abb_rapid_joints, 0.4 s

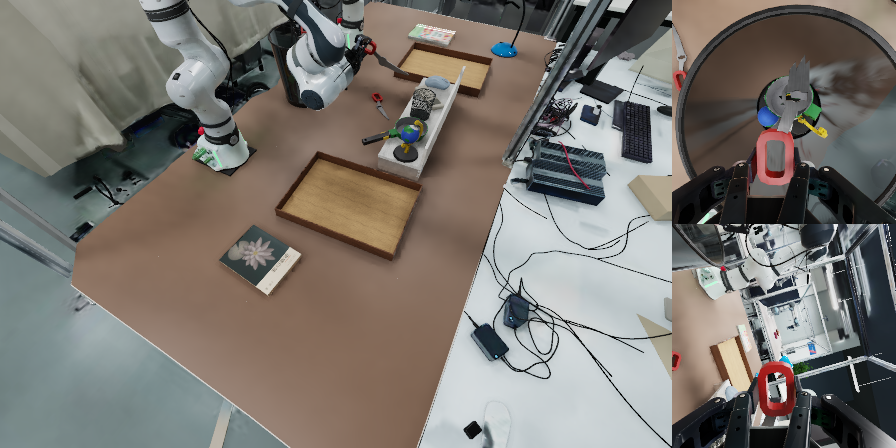R joints 13 -7 5 -146 103 100 144, 392 -144 365, -2 100 0, 25 1 97, 40. L joints -27 -14 -57 -126 -14 119 -25, 36 21 285, 0 -2 -100, -78 -63 1, 41. Camera 839 -1129 866, -29 49 -82, 87 49 -1
T_ROB_R: MoveAbsJ [12.7,-6.6,4.6,-146.1,102.8,100.3,144.5], vmax, fine, tool0;
T_ROB_R: g_MoveTo 40.3;
T_ROB_L: MoveAbsJ [-26.8,-14.0,-56.6,-126.2,-13.8,118.5,-24.7], vmax, fine, tool0;
T_ROB_L: g_MoveTo 40.6;

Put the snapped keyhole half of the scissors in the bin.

T_ROB_R: g_MoveTo 0.6;
T_ROB_L: MoveAbsJ [-26.0,-11.4,-58.7,-128.0,-12.1,121.4,-26.8], vmax, fine, tool0;
T_ROB_L: g_MoveTo 1.3;
